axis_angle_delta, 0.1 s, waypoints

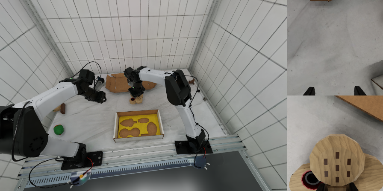R 375 -6 58, 17 9 -98, 47 -88 0, 27. L 314 215 127, 39 -20 -90, -38 -92 4, 45. Camera -164 -1 675, 66 -7 -75, -11 -99 0

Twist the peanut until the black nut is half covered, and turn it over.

right position: -2.0 0.2 6.0; rotation: 0.74 0.31 -0.61 14.8; gripper: 1.7
left position: 3.5 -4.4 4.0; rotation: -0.77 -0.61 0.17 26.7; gripper: 4.5
